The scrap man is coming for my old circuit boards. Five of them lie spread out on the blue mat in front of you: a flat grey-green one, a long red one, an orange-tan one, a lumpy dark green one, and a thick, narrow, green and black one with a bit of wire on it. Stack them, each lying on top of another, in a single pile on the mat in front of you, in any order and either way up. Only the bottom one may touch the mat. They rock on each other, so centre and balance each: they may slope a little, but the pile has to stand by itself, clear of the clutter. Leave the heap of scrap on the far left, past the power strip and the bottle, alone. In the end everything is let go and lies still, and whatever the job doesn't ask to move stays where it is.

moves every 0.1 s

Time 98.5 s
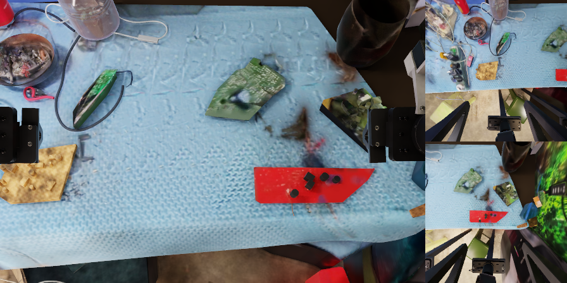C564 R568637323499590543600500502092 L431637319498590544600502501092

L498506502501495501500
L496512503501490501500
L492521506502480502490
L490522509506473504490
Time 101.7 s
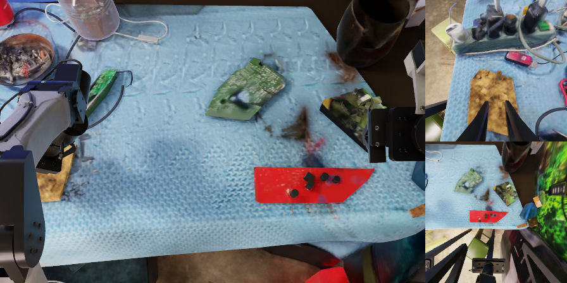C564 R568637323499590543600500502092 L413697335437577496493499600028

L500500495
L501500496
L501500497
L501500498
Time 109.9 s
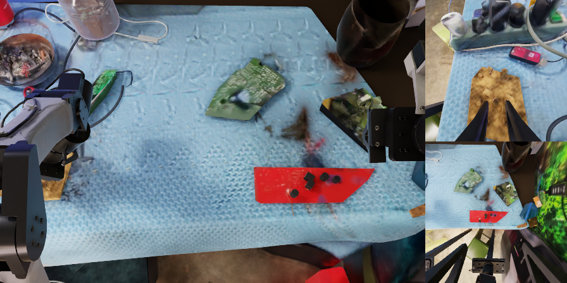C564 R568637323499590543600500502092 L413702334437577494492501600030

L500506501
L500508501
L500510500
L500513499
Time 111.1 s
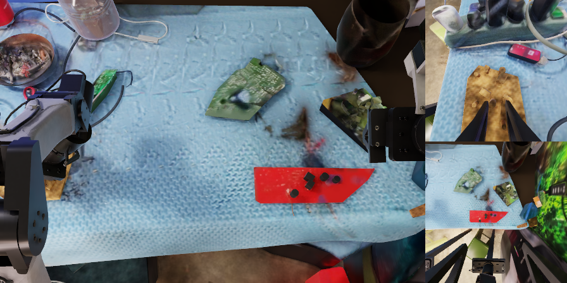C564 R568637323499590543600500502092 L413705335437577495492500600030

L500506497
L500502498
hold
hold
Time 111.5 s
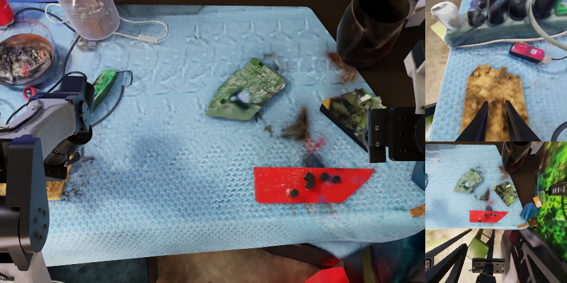C564 R568637323499590543600500502092 L413706335437577494491501600030

hold
hold
hold
L500501499500501501470
L500500499500501501470
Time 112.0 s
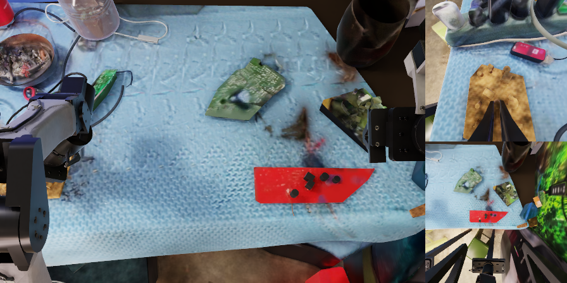C564 R568637323499590543600500502092 L413706334437577493491501600011

L500500501501500500489
L499500500500500500489
L500499500500500500489
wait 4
L501487501
L502475501
L509461504500502500490
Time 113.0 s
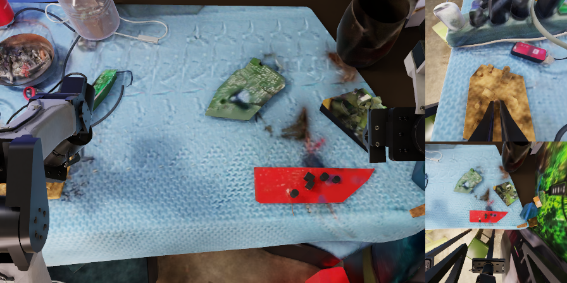C564 R568637323499590543600500502092 L413705334437577492491502600011

L516448507501504500490
L531449516503515501490
L543455520503524501490
L551467522501531501490
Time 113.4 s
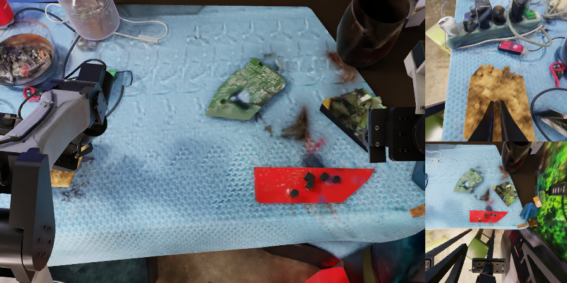C564 R568637323499590543600500502092 L423696339437577504507500600011

L554474525500535502490
L554479528500536502490
L555479532502537501490
L556478535504537500490
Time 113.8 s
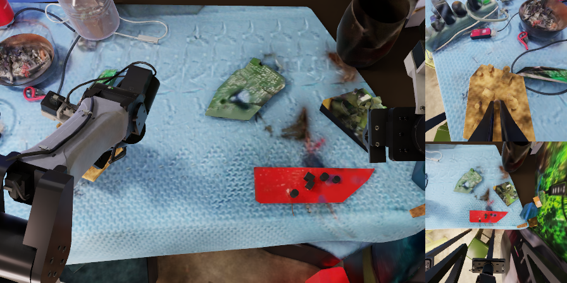C564 R568637323499590543600500502092 L441694345441577523542505591011

L558477537505537500490
L560477538506538499490
L561476539506539498490
L562476540506539498490
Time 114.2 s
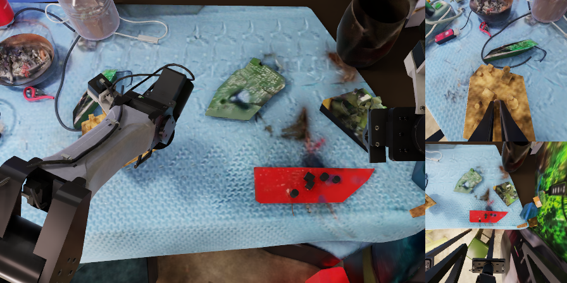C564 R568637323499590543600500502092 L458693351452578540572508569011

L564475542507539497490
L569474544508540497490
L575473548508541496490
L578476549508541496490
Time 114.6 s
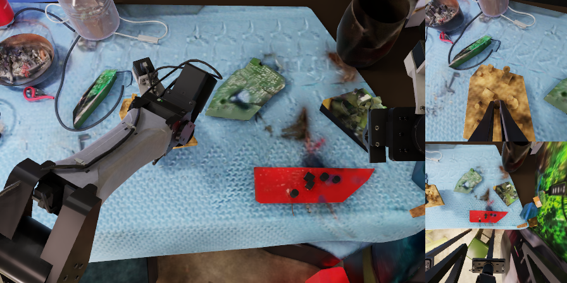C564 R568637323499590543600500502092 L476691359471579554592507538011

L579480548507541496490
L578483545506541496490
L578481544507542495490
L579479544507542495490
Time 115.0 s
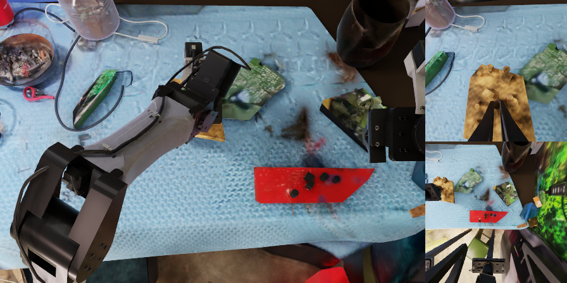C564 R568637323499590543600500502092 L492692367491581558600507507011

L580478542508543494490
L576478538508541494490
L569479532508539494490
L559483526507532494490
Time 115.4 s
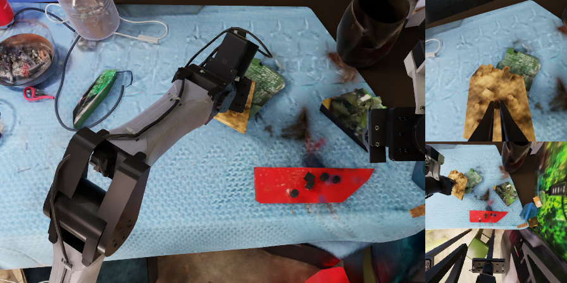C564 R568637323499590543600500502092 L512693377515581557595504469011

L552487522507526495490
L539494515506518495490
L529500509505512495490
L522495507505508495490
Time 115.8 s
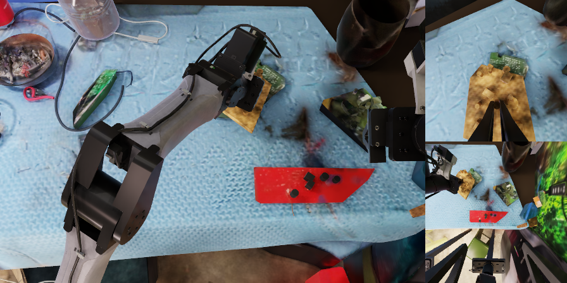C564 R568637323499590543600500502092 L518697379523581554590504456011

L519489509507506494490
L518485510507506494490
L518485510507505494490
L518485509507505494490
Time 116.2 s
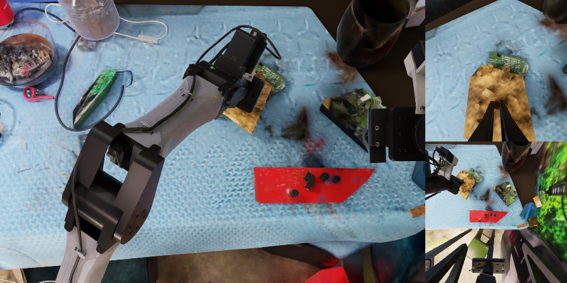C564 R568637323499590543600500502092 L519697379523581553589504455011

L518485509507505494490
L516486509506504494490
L513488507505503495490
L508491506504502497490
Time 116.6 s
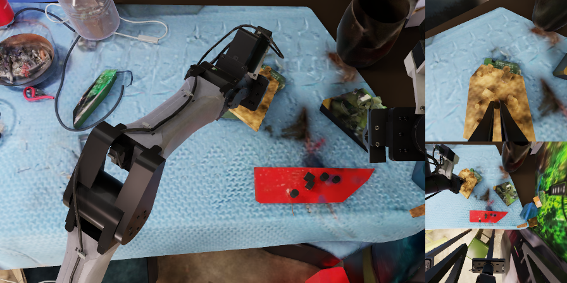C564 R568637323499590543600500502092 L522695380529578555588502452011

L504493505503501498490
L502495504
L501496503
L500497502
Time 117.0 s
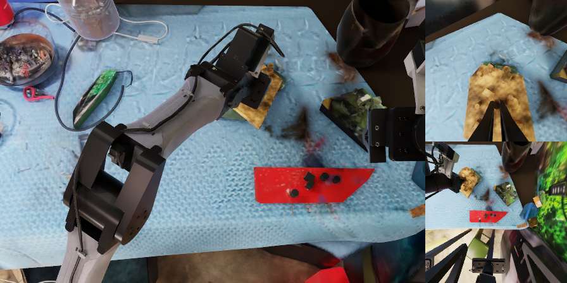C564 R568637323499590543600500502092 L523694381530577557587502451011

L499498501
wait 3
L498507499
L498513498
L497518498
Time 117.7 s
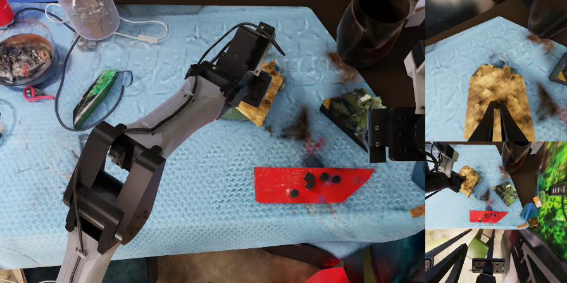C564 R568637323499590543600500502092 L524693382531575558587502451011

L497523497
L496525496
L496524496
L496520495
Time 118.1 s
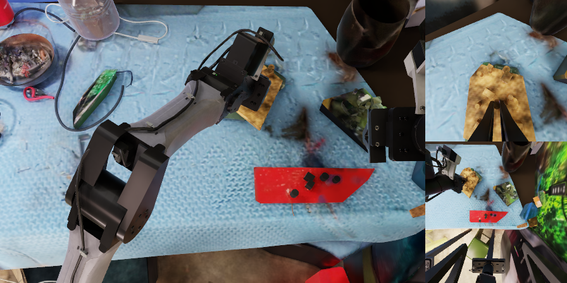C564 R568637323499590543600500502092 L524697382531575558587502451011

L496515496
L496512496
L496512496
L496512495
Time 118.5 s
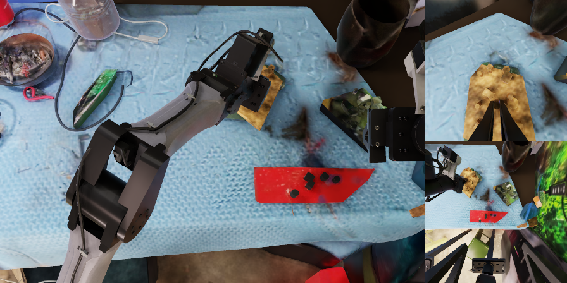C564 R568637323499590543600500502092 L524697382531575558587502451011

L496513495
L496511495498500501514
L497507497499500501513
L498503499500500500511
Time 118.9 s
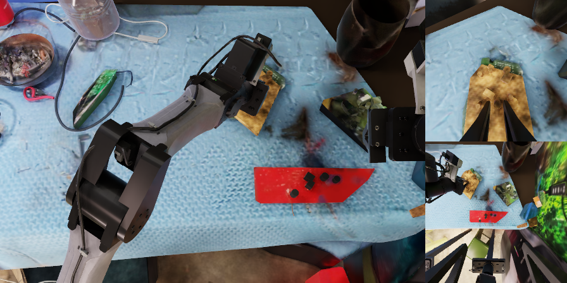C564 R568637323499590543600500502092 L523700381531576557587502451023

hold
L498502499
L498501499
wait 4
R502508509500497500500 L498489495
R504516518500494500500 L497479492
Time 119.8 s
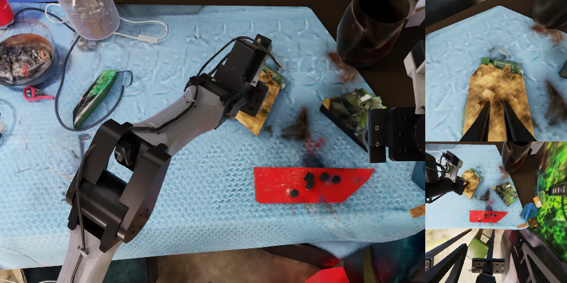C564 R568638323499590543600500503092 L523701381531576557587502451023

R507530534501489500500 L491468488
R510541548502486501500 L486456486
R512547560504482501500 L468451482501500500510
R512548568506479501500 L454452481503500499510
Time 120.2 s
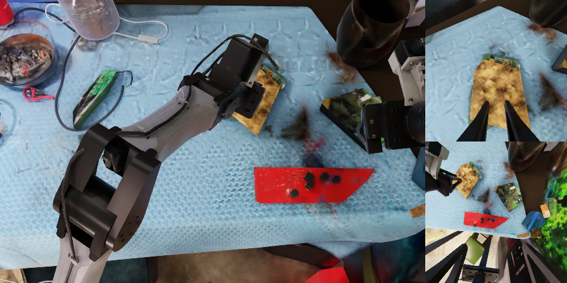C564 R571650332494592539599501513092 L521696377531577556587502450028

R512548571508477500494 L432459479502500499516
R512548571508476500494 L422463481503499498511
R512549570508476500494 L422462482504501497516
R512547569508476501500 L426459482506502496511
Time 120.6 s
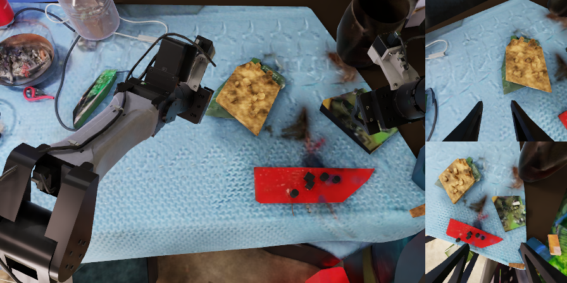C564 R575669351484592536594503533085 L495691370527579554588501453048

R512539567510477501500 L431458482507504496516
R511533563511478501500 L431460480507505496511
R507530549510483501500 L431463478506505497516
R503530538508487501500 L431467474504506498511
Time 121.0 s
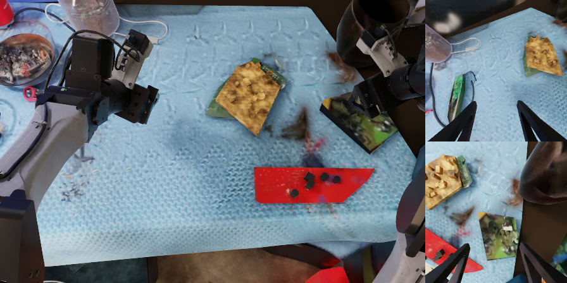C564 R580686370476590536585501552084 L465680366529575560589501455071

R500526523505492501500 L436472471502506498514
R499521518505495501500 L442476470501507498509
R498511513505497501500 L454480471500507498511
R497507509503497502500 L463482472499508498507
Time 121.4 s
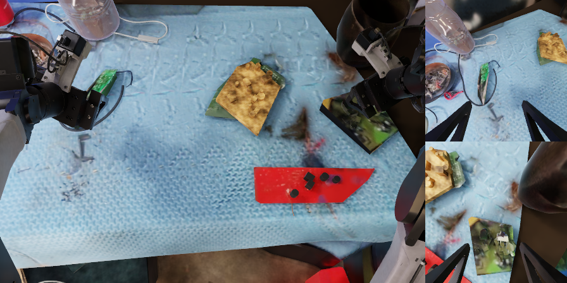C564 R581690375476589539583498555084 L442676360529574561590501456087

R496508504501498503500 L476482477500507498506
R496509501500498503500 L484478483501507498500
R495509501500498503500 L495476490503506498500
R495509501499498503500 L502476494503505498500
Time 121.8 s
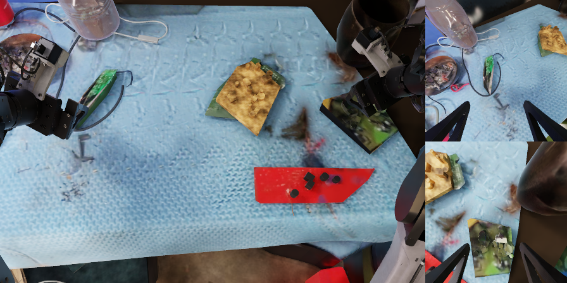C564 R580690375476588540583497556084 L435675357532574559588500452091

R496509500499498503500 L505480495502503498500
R497508499 L504481495502502498500
R498503500 L503480496502502498500
L503480497502501498500
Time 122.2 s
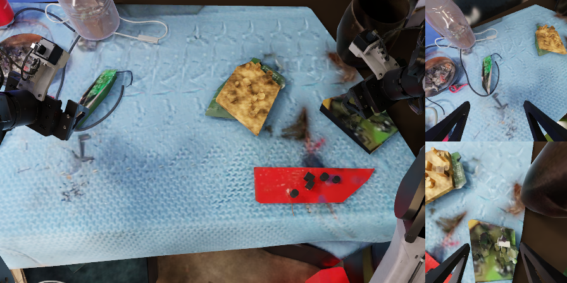C564 R579692375473588539582500557084 L436675356534574558587499451091

L502482497
L502487497
L501495498
hold
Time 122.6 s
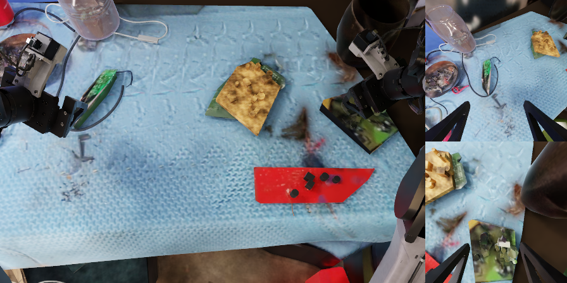C564 R579692375473588539582500557084 L436670355535572560587499450091

L499502500
L499502501
L499502501
L499502501
L499502501
L499502501
L499501501
L500501501
hold
R502506499499501500500
R504512499499502501500
R503517499
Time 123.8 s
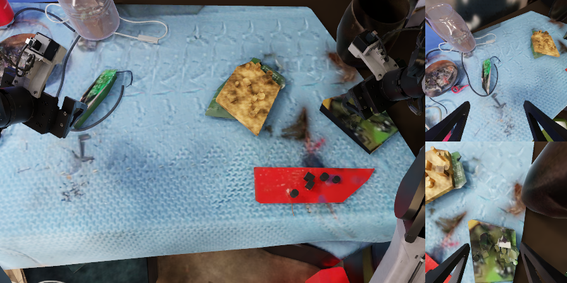C564 R579693375473588539582500557084 L436670355535573559587499450091

R503519500
R504519501
R504517502
R504512502
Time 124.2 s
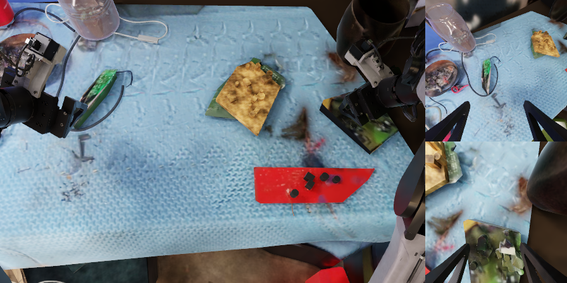C564 R579699375473588538582501557084 L436670355535573559587499450091

R504506502
R504503501
R504502500
R503502500
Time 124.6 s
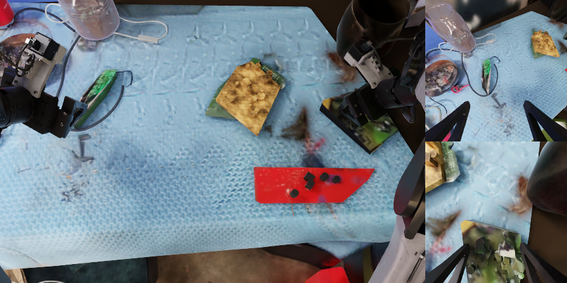C564 R579700375473588539582500557084 L436670355535573559587499450091

R503501500
R503501500
hold
hold
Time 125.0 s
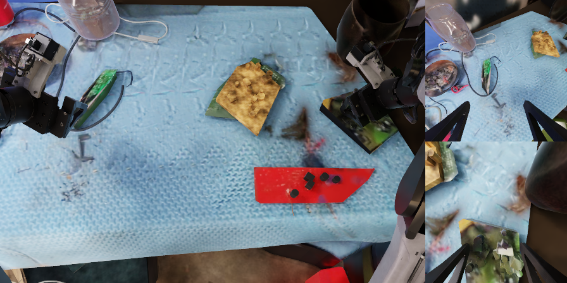C564 R580700375473588539583500556084 L436670355535573559587499450091

hold
hold
hold
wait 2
R499500500500501500460
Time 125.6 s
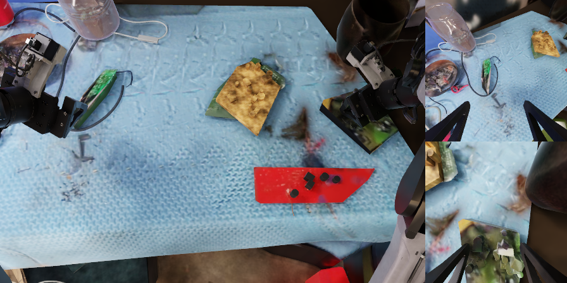C564 R580700375472588539583501556074 L436670355535573559587499450091

R499500500500500500460
R500500500500500499460
R501500499500500499460
R501501499500500499460
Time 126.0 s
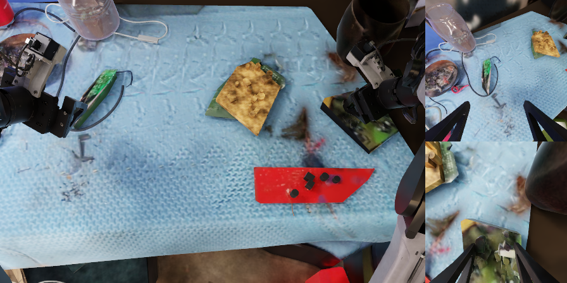C564 R580700375472588539583501556063 L436670355535573559587499450091

R500500499500500499460
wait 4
R501489498
R502478498
R497462498
R493446500500501499490
R474437506502504498490
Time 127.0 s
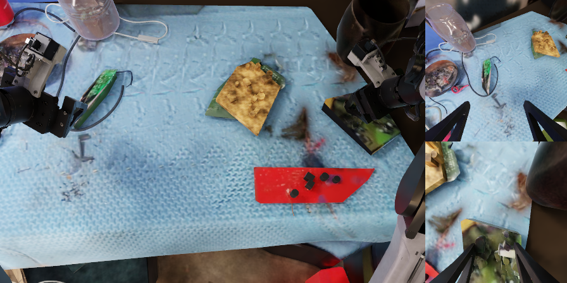C564 R580698374473589536584503554063 L436670355535572559587499450091

R455433513504506498490
R432438517505507498490
R423440520506508498490
R426447522507511498490
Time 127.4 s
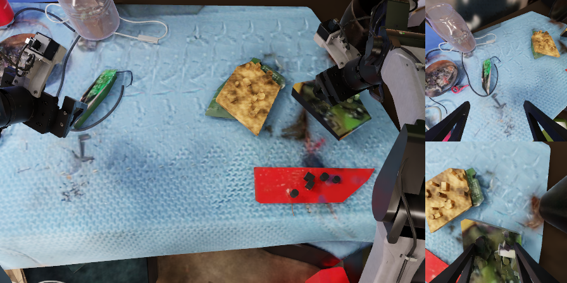C564 R559690379477591535585502552063 L436670355535572559587499450091

R432452523507515497490
R435456524508516497490
R435463525508517497490
R440476523506516498490
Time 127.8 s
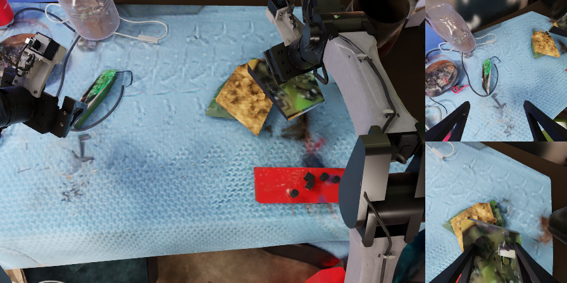C564 R538681384483589541589496544063 L436670355535573559587499450091

R446489521503515498490
R460499516501513498490
R470501514501512498490
R485501509502509498490
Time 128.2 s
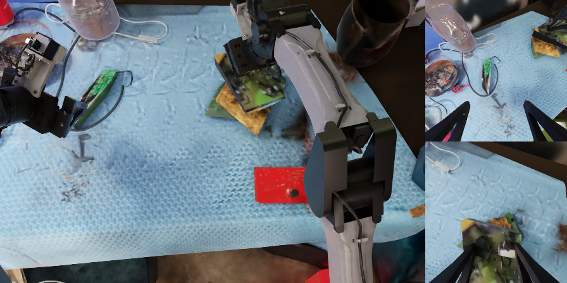C564 R520685390489590542594495535063 L436670355535573559587499450091

R494501508504506499490
R499495507504504499490
R500491508505503500490
R498485510506502500490
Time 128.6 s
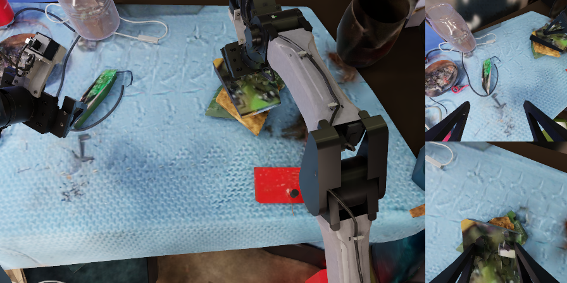C564 R520689389492591540595495532063 L436670355535573559587499450091

R497485510506501500490
R497485510506501500490
R497485510506501500490
R497485509506500501490
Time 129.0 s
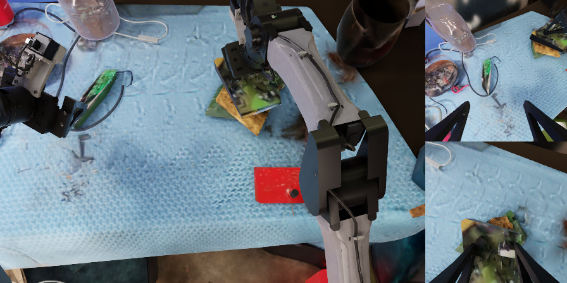C564 R521688389493591541595494531063 L436670355535573559587499450091

R496485509506500501490
R496487507505500501490
R497489505504500501490
R497493502
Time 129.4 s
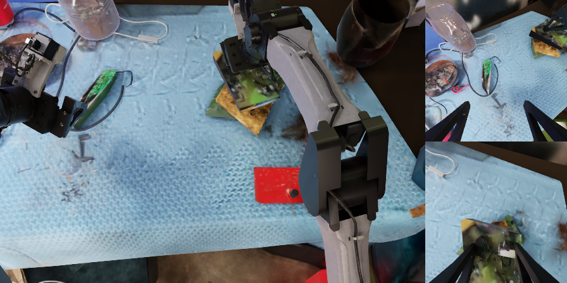C564 R520686391493589544595493530063 L436670355535573559587499450091

R499496500
R500497499
R501497499
R501497499
R500497498
R501498498
R501498498
R501498498
R501498498
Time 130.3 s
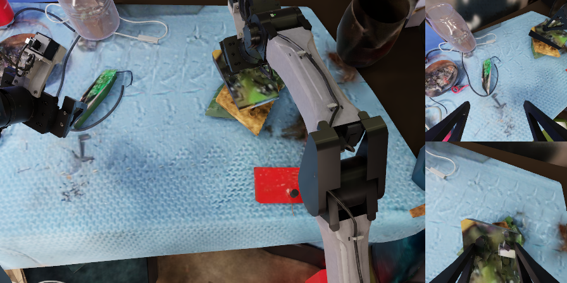C564 R519686392492589545595493530063 L436670355535573559587499450091

R501498498
R501496499
R500495500
R500495500
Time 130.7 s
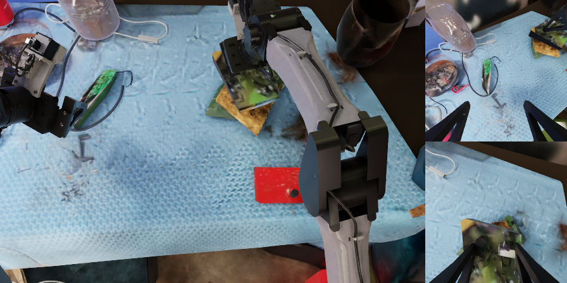C564 R520686391492589545595493530063 L436670355535573559587499450091

R500496500
R500498500
hold
hold
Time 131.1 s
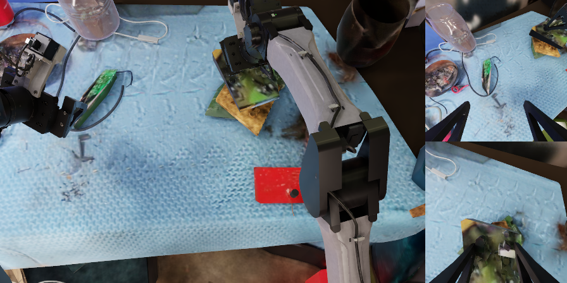C564 R520685392492589545595493530063 L436670355535573559587499450091

hold
R501505500
R503509499500499502490
R503513499
R502512500
R499508504
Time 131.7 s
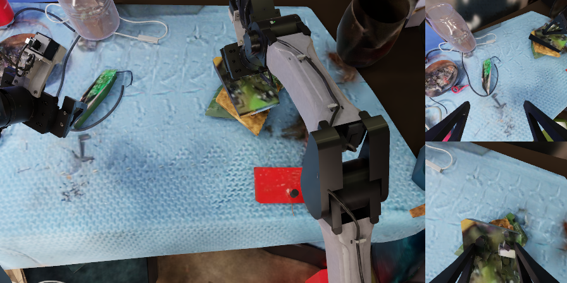C564 R520689390492589544595493530063 L436670355535573559587499450091

R499506505
R500503504
R500503503
R500501502
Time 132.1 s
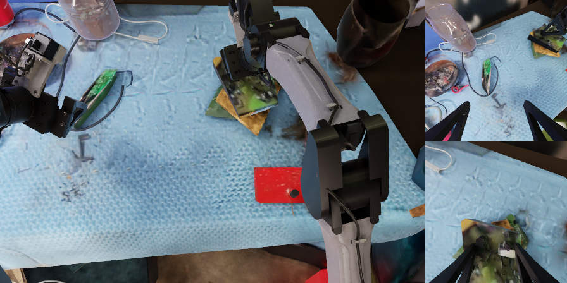C564 R520690391492589545595493530063 L436670355535573559587499450091

R500500502
hold
hold
R500501501500499501516
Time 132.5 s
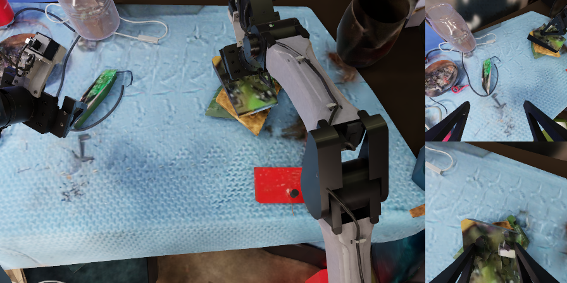C564 R519690391491589546595494530063 L436670355535573559587499450091

R501500501500499500516
R502500501500500500514
R502503499
R502507498
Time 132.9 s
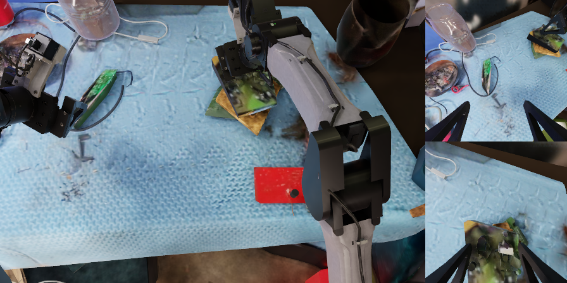C564 R519688392490587548595494530078 L436670355535573559587499450091

R502509498497500499500
R502508497
R501508497
R501508497
R500508497
R501508497
R501508498
R500507498
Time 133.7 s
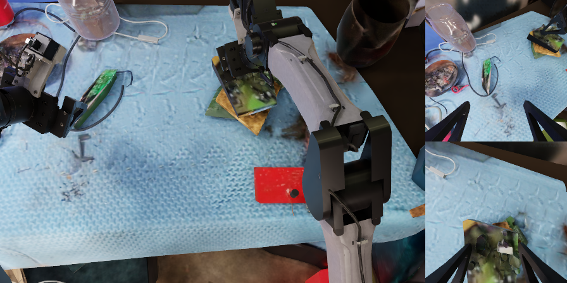C564 R520688391491588547595494530078 L436670355535573559587499450091

R500506499
R500506500
R500505501
R500505501
